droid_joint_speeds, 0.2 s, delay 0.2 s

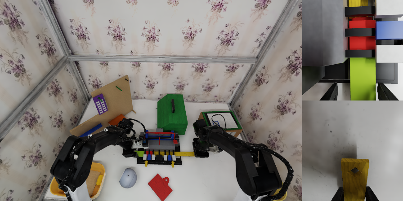R joints 12 106 67 -49 0 102, 321 -226 30, 3 3 -100, -100 -2 -4, 25. L joints -19 106 64 -37 24 67, 316 122 33, 2 -44 -90, -100 -2 -1, 54. Camera -55 17 851, 69 4 -72, 5 -100 -1

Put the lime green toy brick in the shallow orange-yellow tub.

[0.00, 0.00, 0.00, 0.00, 0.00, 0.00, 1.00, 0.00, 0.00, 0.00, 0.00, 0.00, 0.01, 0.41]
